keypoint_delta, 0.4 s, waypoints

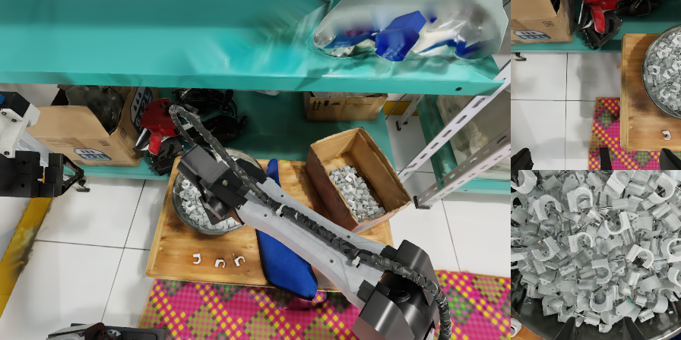R -84 586 221, -16 94 29, 88 1 47, 36. L -359 392 206, 4 89 46, 100 -1 -7, 93. Camera 686, -3 89 46, 100 3 0

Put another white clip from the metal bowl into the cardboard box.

R495537509514505488507505482 L500500500505500499496500500
